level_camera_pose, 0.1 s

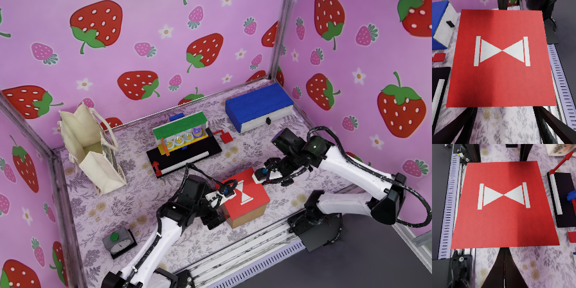R 165 911 443, -57 81 -16, -40 -11 91, 0. L 10 933 370, 60 72 35, 42 9 -90, 89. Camera 1096, 0 83 56, 100 1 0
R541728361443581484460489591000 L503733343560572535542509410089

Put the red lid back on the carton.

R540728360441579484459488591000 L504731344564567538541513410090
